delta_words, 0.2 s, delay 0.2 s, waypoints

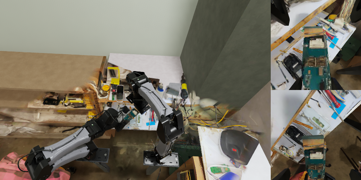R 35 810 420, 0 100 -1, 64 -1 -77, 92. L -39 860 368, 59 63 50, 63 2 -78, 48. Camera 1029, 2 83 56, 100 -3 0

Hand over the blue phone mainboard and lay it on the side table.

R away 1 tipaway 0 L right 4 up 9 near 4 tipright 2 close 11
